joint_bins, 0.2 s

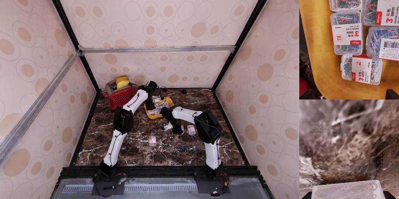R joints 37 118 81 -65 21 -50, 297 -159 24, 6 -40 -91, 100 0 7, 71. L joints -29 138 132 -66 -3 50, 476 57 94, 28 -10 -95, -94 -22 -26, 84. Camera -140 57 880, 65 0 -76, 0 -100 -1

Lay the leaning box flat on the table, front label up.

127 125 135 118 128 128 240 127 137 136 123 127 128 227
